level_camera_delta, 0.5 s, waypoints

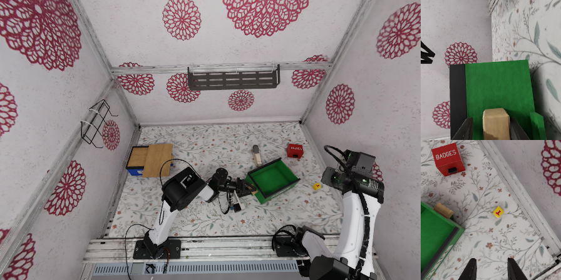R 472 658 328, 28 82 50, 87 1 -50, 31. L 182 819 350, 98 15 -12, -15 99 3, 37. Camera 888, -2 77 64, 100 3 0

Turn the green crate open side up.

R500500500500500500499 L492525500499496510516
